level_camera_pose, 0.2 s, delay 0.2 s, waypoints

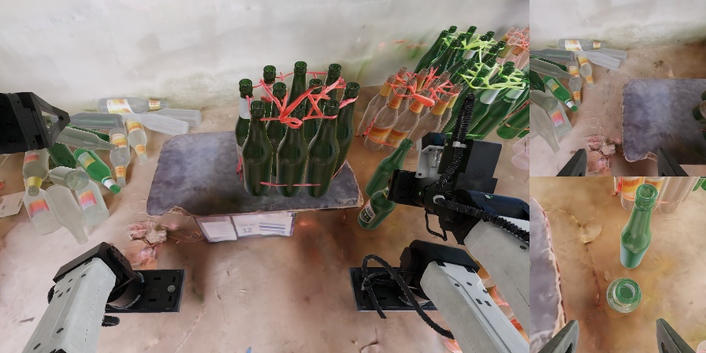R 314 472 295, 12 73 67, 98 1 -19, 63. L -335 232 265, -4 60 80, 100 -1 6, 56. Camera 543, -2 83 56, 100 3 0
R579618324512573567598501481063 L416558316496560580600499506056

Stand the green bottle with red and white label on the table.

R579617325514571569598500479062 L417557317496558581600500504056
